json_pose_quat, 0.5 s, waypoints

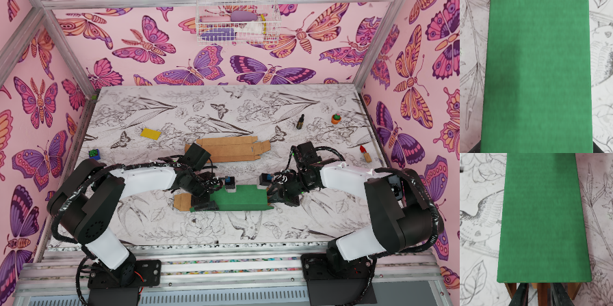R 211 -132 43, 3 64 -77, 100 -4 0, 20. L 218 42 33, 0 -51 -86, -100 2 -1, 67. Camera -156 9 877, 54 -2 -84, -4 -100 0
{"right": {"position": [0.211, -0.132, 0.043], "rotation": [0.235, -0.677, -0.652, -0.247], "gripper": 0.020}, "left": {"position": [0.218, 0.042, 0.033], "rotation": [0.183, 0.675, -0.690, 0.189], "gripper": 0.067}}

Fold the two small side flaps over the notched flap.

{"right": {"position": [0.209, -0.171, 0.041], "rotation": [0.236, -0.676, -0.654, -0.246], "gripper": 0.022}, "left": {"position": [0.218, 0.042, 0.034], "gripper": 0.062}}
